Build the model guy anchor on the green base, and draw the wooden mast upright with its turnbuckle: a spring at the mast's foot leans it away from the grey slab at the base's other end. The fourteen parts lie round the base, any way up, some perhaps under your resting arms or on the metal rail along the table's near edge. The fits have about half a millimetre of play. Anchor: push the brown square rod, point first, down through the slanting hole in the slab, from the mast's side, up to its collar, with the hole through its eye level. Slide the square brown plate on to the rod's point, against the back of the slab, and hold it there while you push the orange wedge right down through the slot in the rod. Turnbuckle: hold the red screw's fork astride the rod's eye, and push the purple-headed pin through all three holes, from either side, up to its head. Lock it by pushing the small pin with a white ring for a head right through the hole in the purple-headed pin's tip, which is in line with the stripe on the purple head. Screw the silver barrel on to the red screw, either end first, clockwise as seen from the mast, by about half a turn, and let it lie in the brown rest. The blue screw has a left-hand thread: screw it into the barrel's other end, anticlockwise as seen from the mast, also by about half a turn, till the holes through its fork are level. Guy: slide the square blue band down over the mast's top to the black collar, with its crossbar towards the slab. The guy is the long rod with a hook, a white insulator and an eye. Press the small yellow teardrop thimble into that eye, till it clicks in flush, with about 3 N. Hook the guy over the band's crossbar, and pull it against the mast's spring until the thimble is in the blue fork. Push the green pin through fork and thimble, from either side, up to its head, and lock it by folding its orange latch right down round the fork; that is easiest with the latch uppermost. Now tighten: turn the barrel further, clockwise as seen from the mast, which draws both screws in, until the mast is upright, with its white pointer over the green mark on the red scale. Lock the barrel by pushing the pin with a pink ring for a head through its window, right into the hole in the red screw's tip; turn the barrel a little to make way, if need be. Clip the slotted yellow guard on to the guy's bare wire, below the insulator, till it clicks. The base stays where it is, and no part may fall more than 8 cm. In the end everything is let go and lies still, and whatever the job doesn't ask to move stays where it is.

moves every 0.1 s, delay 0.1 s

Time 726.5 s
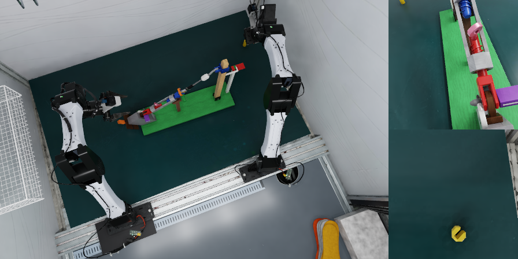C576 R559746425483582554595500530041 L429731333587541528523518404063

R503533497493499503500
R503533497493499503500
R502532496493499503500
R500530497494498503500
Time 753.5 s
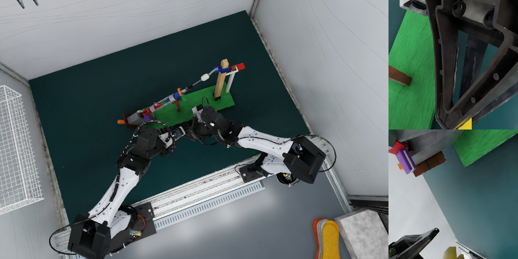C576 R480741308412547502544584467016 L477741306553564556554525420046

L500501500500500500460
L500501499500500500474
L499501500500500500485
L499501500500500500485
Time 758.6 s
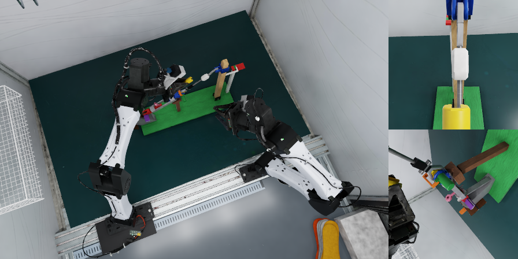C576 R515708319425550544523581446031 L489705346586538535537502407016

R502498504 L511503503
R501498504 L508504503
R501498503 L505503503
R501498504 L502501502
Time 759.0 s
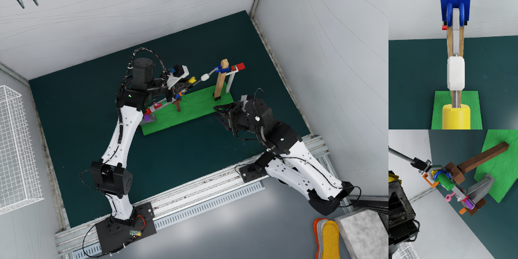C576 R515708319425550544523581446031 L492706346587537534536502407016

R501498504 L501501502
R501498504 L501501501
R501498504 L501501501
R501498504 L501501501
R501498503 L501501501
R501498504 L501501501
R501498504 L501501501
R501498504 L501501501
R501498503 L502501501
R501498504 L501501501
R501498504 L501501501
R501498503 L502501501
R501498503 L502501501
R501498503 L501501501
R501498504 L501501501
R501498504 L501501501
R501498503 L501501501
R501498503 L502501501
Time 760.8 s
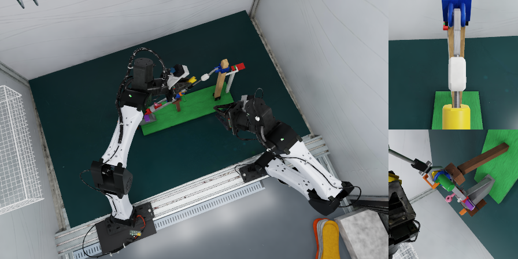C576 R515708319425550544523581446031 L492706347587537534536502407016

R501498503
R501498503
R500497503
R500498502
R501498502
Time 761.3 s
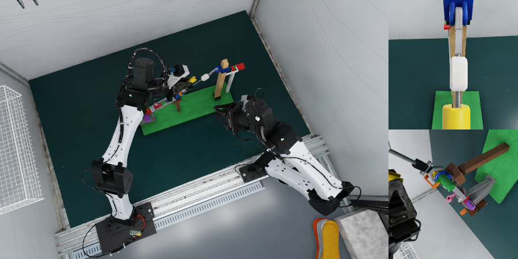C576 R515707319425550544523581446031 L492706347586537534536502407016

R501499502
L500502499
L499502499
hold
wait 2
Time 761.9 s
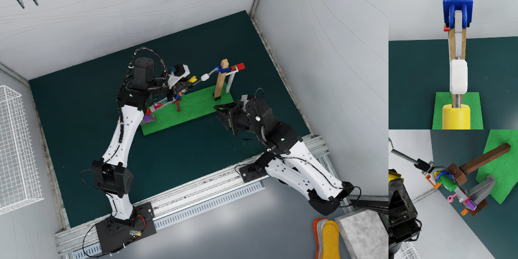C576 R515707319425550545522582447031 L493706347586537534536502407016

hold
hold
hold
hold
L502501500501500500490
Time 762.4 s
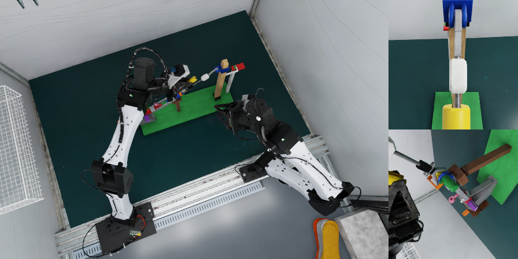C576 R516706320426550545522581446031 L493706347586537534536501407016

L504501500502499500490
L506503500
L507505501
L506503501
L505502503
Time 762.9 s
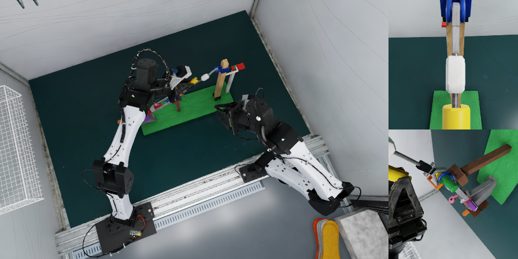C576 R516706320426550545522581446031 L494708347586538534536501407016

L505504503
L504504503
L504505502
L502504502
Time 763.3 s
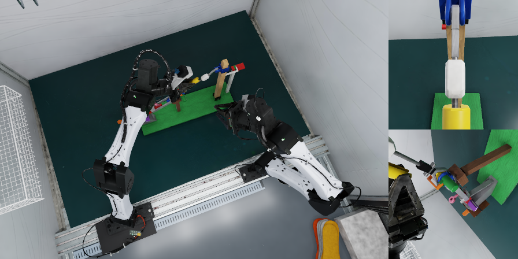C576 R516706320426550545522581446031 L495708347586537535537502407016

L501504502
L501504502
L501504502
L501504502
L501504502
L501504502
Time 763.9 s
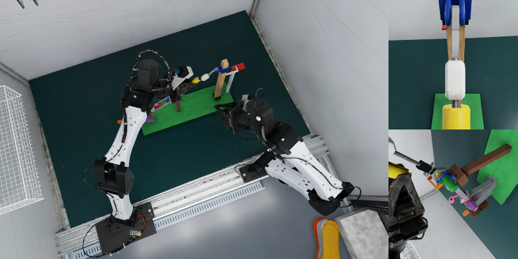C576 R516706320426550545522581446031 L495708347586537535537503407016

L501504501
L501503501
hold
hold
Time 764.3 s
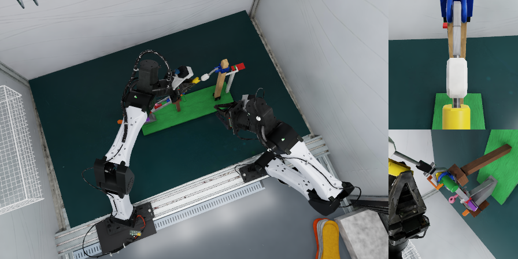C576 R516706320426550545522581446031 L495709348586537535537503407016

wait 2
L502501500
L503503500
L502503500
L501503500
hold
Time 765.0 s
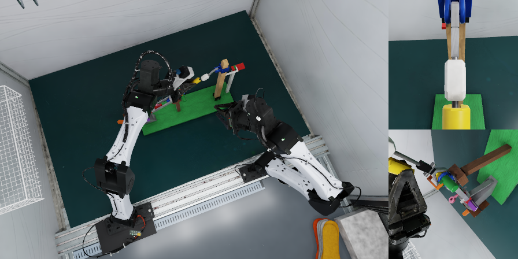C576 R516706320426550545522581446031 L496709348586536535537503407016

hold
hold
L501502501
L502504501
L503505502
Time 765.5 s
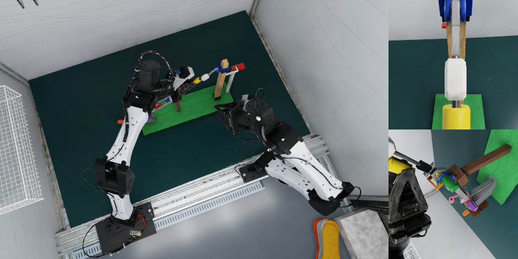C576 R516706320426550545522581446031 L496710348586536536537503407016

L504506502
L503504501
L502502501
hold
